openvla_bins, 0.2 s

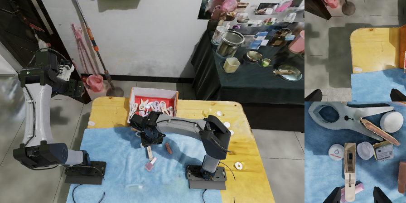R -6 218 863, -3 56 83, 97 -17 15, 46. L -365 -50 756, 1 12 99, 100 5 -2, 92. Camera 923, 3 -55 -83

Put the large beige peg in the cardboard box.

127 131 132 128 129 128 127 128 128 128 128 128 128 255
